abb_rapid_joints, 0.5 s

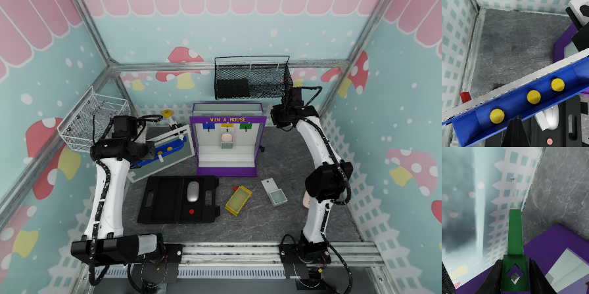R joints 9 117 124 -50 -3 82, 545 -214 276, 71 16 -68, -65 -24 -73, 26. L joints 4 76 92 -71 0 0, 310 331 301, 57 5 -82, 10 -100 0, 0. Camera -126 37 881, 62 1 -78, 0 -100 -1
T_ROB_R: MoveAbsJ [8.6,116.8,123.7,-50.1,-3.1,81.7], vmax, fine, tool0;
T_ROB_R: g_MoveTo 25.7;
T_ROB_L: MoveAbsJ [4.2,75.6,92.3,-71.3,-0.2,-0.3], vmax, fine, tool0;
T_ROB_L: g_MoveTo 0.0;

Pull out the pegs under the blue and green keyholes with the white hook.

T_ROB_R: MoveAbsJ [9.7,116.2,122.2,-48.7,-3.8,81.6], vmax, fine, tool0;
T_ROB_R: g_MoveTo 13.0;
T_ROB_L: g_MoveTo 0.5;
